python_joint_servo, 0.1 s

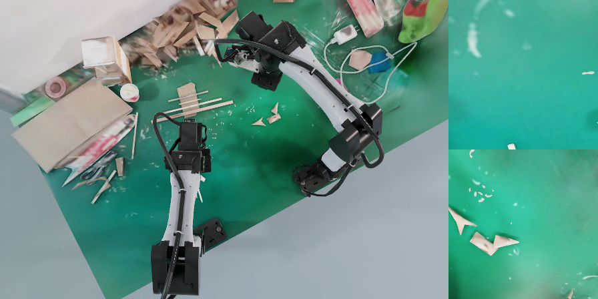R joints 13 98 97 -89 1 -28, 294 -164 191, -1 0 -100, 66 -75 0, 40. L joints -31 80 49 -53 0 -6, 207 110 57, 9 -4 -99, -41 -91 0, 3. Camera 87 71 1225, 9 -5 -99, -48 -88 0
right.servo_j([0.223, 1.716, 1.685, -1.555, 0.009, -0.490])
right.gripper.move(0.040)
left.servo_j([-0.533, 1.397, 0.852, -0.926, -0.004, -0.109])
left.gripper.move(0.003)

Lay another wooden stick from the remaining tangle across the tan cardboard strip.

left.servo_j([-0.533, 1.396, 0.852, -0.928, -0.004, -0.109])
left.gripper.move(0.000)
